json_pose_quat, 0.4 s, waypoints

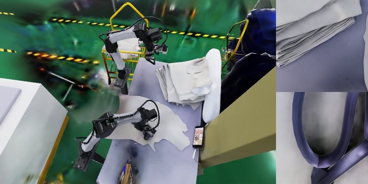R 306 -46 26, -2 -1 -100, -25 -97 1, 38. L 276 376 319, 47 -2 -88, -1 -100 2, 92. Camera 387 -390 1143, -15 48 -86, 95 31 1
{"right": {"position": [0.306, -0.046, 0.026], "rotation": [0.005, 0.992, -0.125, -0.007], "gripper": 0.038}, "left": {"position": [0.276, 0.376, 0.319], "rotation": [0.011, 0.970, -0.005, 0.242], "gripper": 0.092}}

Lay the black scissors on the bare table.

{"right": {"position": [0.305, -0.047, 0.028], "rotation": [0.007, 0.992, -0.125, -0.009], "gripper": 0.044}}
